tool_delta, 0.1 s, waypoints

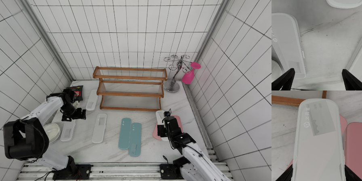R 192 723 292, -4 79 61, 100 0 7, 72. L -402 709 344, 0 100 -1, 99 0 13, 91. Camera 791, 0 76 65, 100 0 0

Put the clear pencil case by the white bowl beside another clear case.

R500500500499500500459 L513462494500501502501
